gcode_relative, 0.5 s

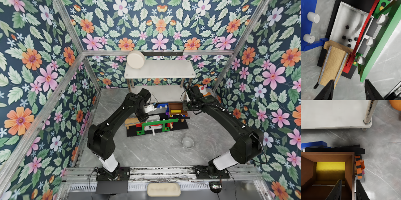R 372 -178 214, 52 6 -85, 2 -100 -6, 23. L 302 124 193, 16 -11 -98, -87 -49 -9, 49. Camera -125 84 908, 63 -1 -78, -2 -100 0

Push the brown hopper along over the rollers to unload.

T1 G91 G1 X1.5 Y-2.4 Z-17.8 A-0.7 B2.1 C-0.3 S22.2
T2 G91 G1 X0.0 Y0.0 Z0.0 A0.0 B0.0 C0.0 S49.8
